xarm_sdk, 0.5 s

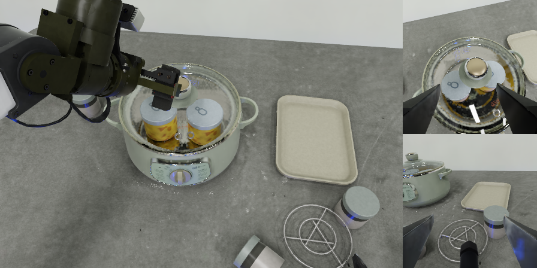R 229 -241 140, 92 34 -20, 33 -94 -12, 89. L 441 123 242, 66 -26 -71, -34 -94 3, 71. Camera 73 6 605, 60 6 -80, 9 -100 0
right.set_servo_cartesian([228.7, -241.1, 140.0, -149.4, -76.5, -10.7])
right.set_gripper_position(850)
left.set_servo_cartesian([440.8, 122.7, 241.6, 177.2, -45.0, -17.9])
left.set_gripper_position(677)

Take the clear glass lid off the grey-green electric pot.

left.set_servo_cartesian([461.4, 106.8, 237.1, 179.1, -41.6, -21.3])
left.set_gripper_position(675)
